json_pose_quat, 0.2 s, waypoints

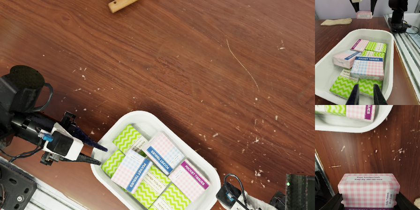R 184 -203 109, 1 8 -100, 99 -14 0, 61. L 147 118 79, 8 -95 -31, -100 -6 -6, 20. Camera 161 -7 774, 18 10 -98, 49 -87 0
{"right": {"position": [0.184, -0.203, 0.109], "rotation": [0.028, -0.755, -0.655, -0.030], "gripper": 0.061}, "left": {"position": [0.147, 0.118, 0.079], "rotation": [0.386, 0.577, -0.566, 0.445], "gripper": 0.020}}

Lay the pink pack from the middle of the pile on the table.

{"right": {"position": [0.183, -0.242, 0.106], "rotation": [0.038, -0.740, -0.671, -0.039], "gripper": 0.054}, "left": {"position": [0.145, 0.123, 0.063], "rotation": [0.375, 0.606, -0.558, 0.424]}}
